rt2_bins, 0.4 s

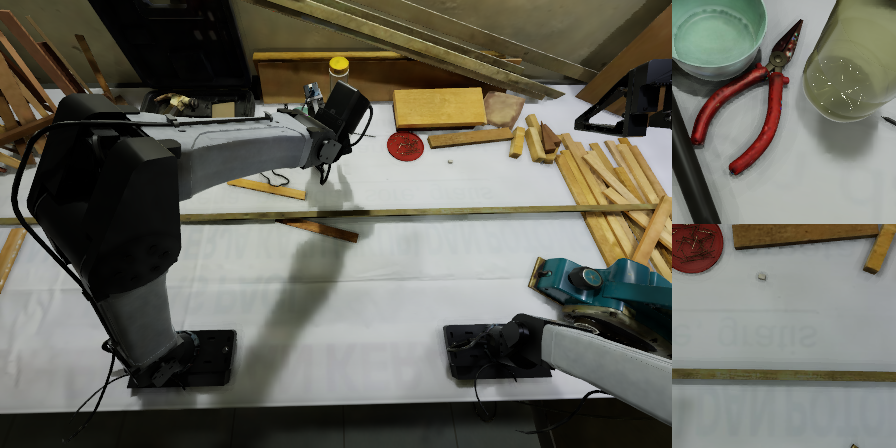R 281 -356 322, 48 -1 -88, 1 -100 1, 95. L 463 26 83, 70 4 -71, 20 -97 14, 57. Camera 63 10 539, 36 -1 -93, -2 -100 0

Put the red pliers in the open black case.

0 128 128 128 128 128 128 0 133 129 125 129 129 127 182
